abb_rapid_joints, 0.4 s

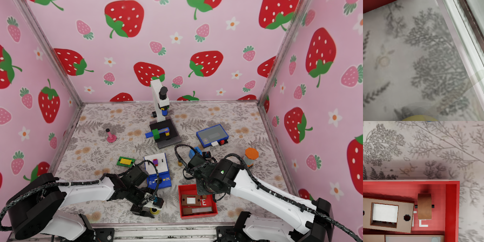R joints 55 63 56 -71 14 48, 147 -168 147, 30 2 -95, 8 -100 0, 33. L joints -49 84 31 -16 33 55, 102 49 17, -22 -58 -79, -94 35 0, 60. Camera -141 -67 884, 64 -1 -77, -2 -100 -1
T_ROB_R: MoveAbsJ [54.6,63.0,55.6,-71.0,13.6,47.9], vmax, fine, tool0;
T_ROB_R: g_MoveTo 33.4;
T_ROB_L: MoveAbsJ [-48.8,84.4,30.8,-16.5,33.0,55.4], vmax, fine, tool0;
T_ROB_L: g_MoveTo 60.4;

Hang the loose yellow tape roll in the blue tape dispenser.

T_ROB_R: g_MoveTo 33.8;
T_ROB_L: MoveAbsJ [-49.0,84.4,30.5,-16.2,32.6,55.2], vmax, fine, tool0;
T_ROB_L: g_MoveTo 59.5;
